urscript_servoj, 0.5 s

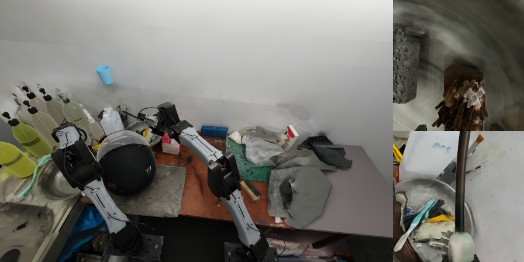R joints 43 137 131 -21 -11 -45, 473 254 230, 51 73 -45, 80 -21 57, 17. L joints 45 131 113 -68 -6 6, 311 569 62, -4 12 -99, 64 -76 -11, 54. Camera -119 0 837, 68 3 -73, 8 -100 3
servoj([0.7560, 2.3963, 2.2929, -0.3706, -0.1914, -0.7858]) # right
rq_move(208) # right
servoj([0.7926, 2.2868, 1.9641, -1.1880, -0.1089, 0.0968]) # left
rq_move(106) # left

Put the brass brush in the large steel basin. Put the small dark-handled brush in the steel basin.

servoj([0.7561, 2.3963, 2.2888, -0.3706, -0.1914, -0.7858]) # right
rq_move(255) # right
servoj([0.7731, 2.3121, 2.4816, -1.5591, 0.0423, -0.0811]) # left
rq_move(136) # left
